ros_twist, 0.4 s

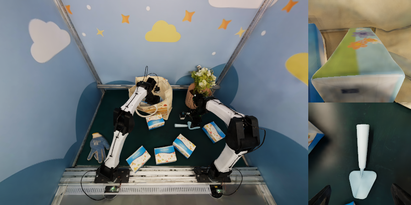R 336 -223 95, -1 21 -98, 100 3 -1, 94. L 467 34 139, 11 -42 -90, -46 -82 33, 45. Camera -53 64 798, 63 -1 -77, 0 -100 1

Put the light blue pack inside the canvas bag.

right_twist: {linear: {x: 0.000, y: 0.000, z: 0.000}, angular: {x: 0.00, y: 0.00, z: 0.00}}
right_gripper: {position: 0.094}
left_twist: {linear: {x: 0.004, y: 0.001, z: -0.004}, angular: {x: 0.00, y: 0.00, z: 0.00}}
left_gripper: {position: 0.000}
